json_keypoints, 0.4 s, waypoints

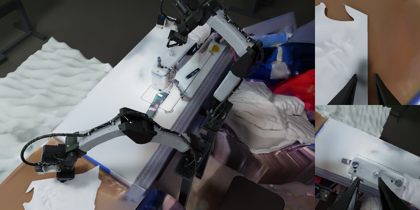R 290 -140 335, 57 12 -82, 38 -92 13, 42. L 422 504 21, 30 27 -92, 65 -76 -1, 40. Camera -152 687 1097, 32 -52 -79, -85 -52 0
{"right": {"points": [221.9, -153.6, 433.3, 278.0, -111.0, 331.3, 301.5, -168.1, 339.4]}, "left": {"points": [386.1, 472.1, 131.2, 441.6, 481.2, 21.0, 402.1, 526.9, 21.4]}}

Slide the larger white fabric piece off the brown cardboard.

{"right": {"points": [221.7, -153.7, 433.1, 277.9, -111.3, 331.1, 301.3, -167.9, 339.1]}, "left": {"points": [387.2, 473.1, 129.8, 443.5, 483.4, 20.2, 404.4, 528.6, 20.6]}}
